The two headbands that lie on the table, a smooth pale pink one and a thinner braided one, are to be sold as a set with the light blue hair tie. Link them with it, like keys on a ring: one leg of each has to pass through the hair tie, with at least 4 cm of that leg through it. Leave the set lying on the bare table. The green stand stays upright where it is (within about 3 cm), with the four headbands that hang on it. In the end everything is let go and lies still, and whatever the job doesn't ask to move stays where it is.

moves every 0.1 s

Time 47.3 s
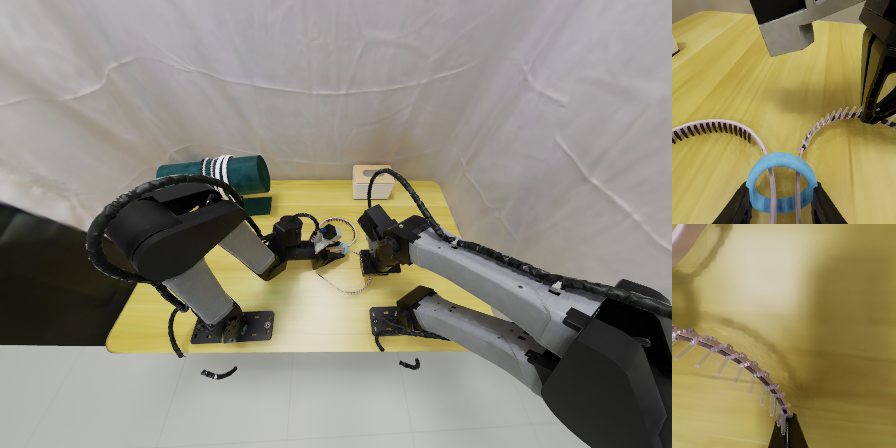C556 R529637300488599509599511508003 L509635316590538520523499403040

R499506504
R500506503
R500506503
R500506503
R500506503
R500506503
R500506503
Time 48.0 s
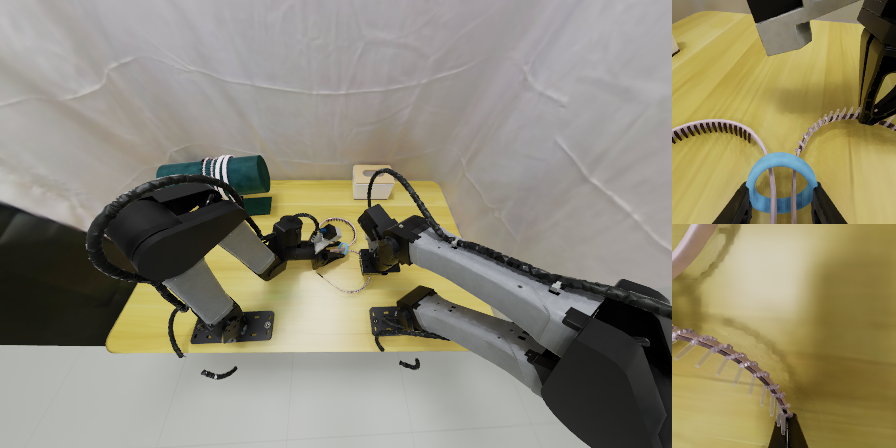C556 R529637301488599510599512508003 L509635316590538520523499403040

R501506502
R502505501
R501502501
hold
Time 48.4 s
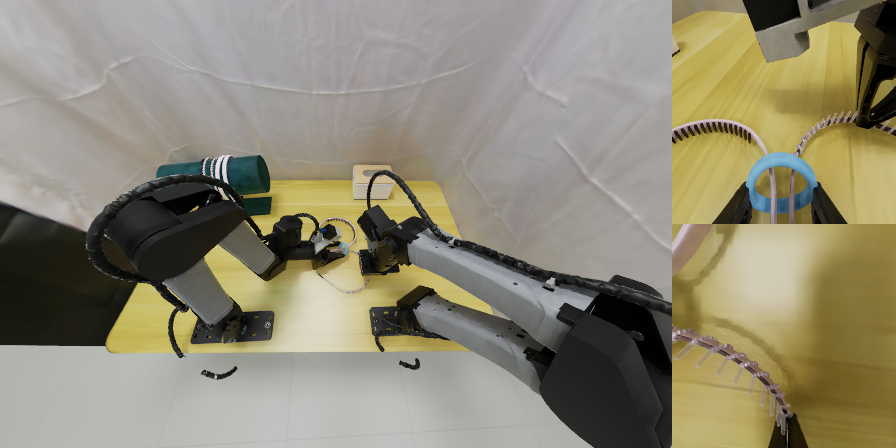C556 R529639301487599510599512508003 L509635316590538521523499403040

hold
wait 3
R501503500 L500503500
R501506500 L500506500
R501506499500500500534 L500507500500500500525
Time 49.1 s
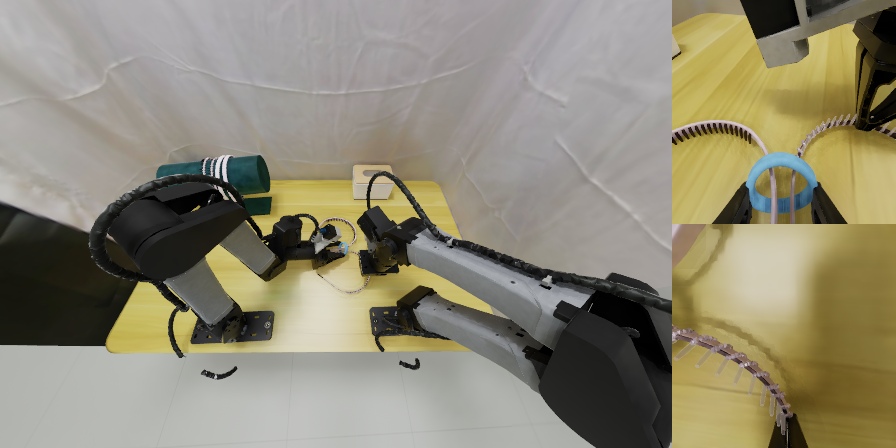C556 R529640301488599509599512508008 L509635316590537521523499403040

R501503500500500500534 L500507500499500500525
R500500501501500500523 L500504500499500500522
L500502500
L500503500
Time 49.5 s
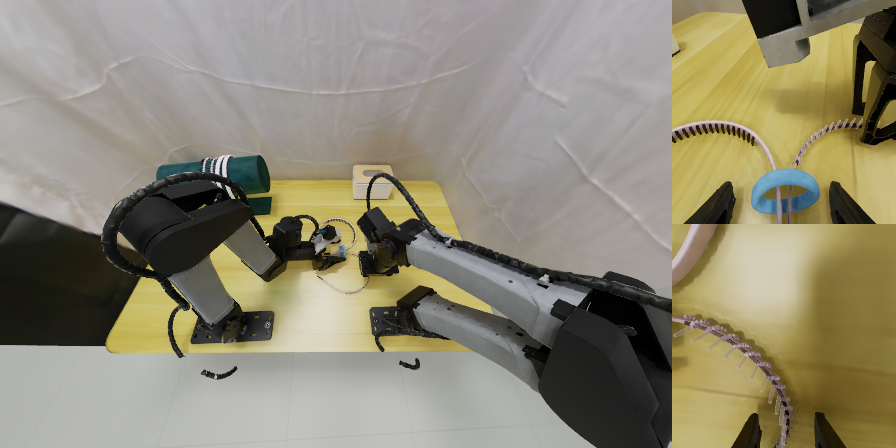C556 R529640301488599510599512508036 L509636316590537521523499403063

L500503500
R501485500 L492492498
R501469500 L484481496
R503455499 L480471494498500504500
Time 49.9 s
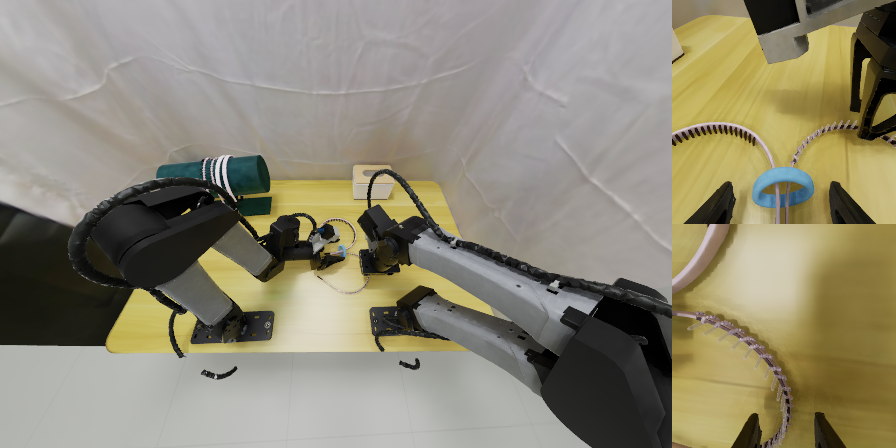C556 R528636302487599511599512508036 L508631316591536522524500403063

R507449496 L479468494497501509500
R515453488 L480474490493502517500
R521457482496500497500 L480480490488502523500
R523458478495499497500 L478484489485501528500
